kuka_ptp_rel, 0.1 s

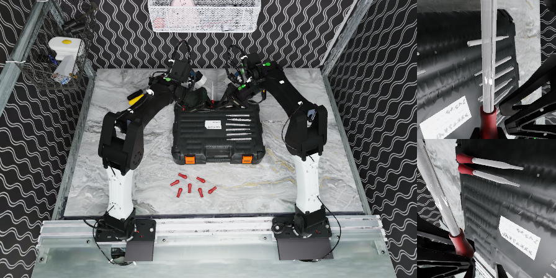R joints 19 130 120 -67 -47 21, 418 -32 162, -10 74 -66, 1 -66 -75, 17. L joints -23 119 99 -39 40 -28, 419 6 163, 11 -74 -66, -17 -67 72, 10. Camera -148 40 944, 48 -2 -88, -2 -100 2

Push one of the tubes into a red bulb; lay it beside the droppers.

R: PTP_REL {A1 -0.18, A2 0.13, A3 1.27, A4 -2.13, A5 1.79, A6 -4.44}
R: GRIP(16.5)
L: PTP_REL {A1 0.05, A2 0.46, A3 1.62, A4 -2.13, A5 -1.71, A6 4.29}
L: GRIP(0.0)
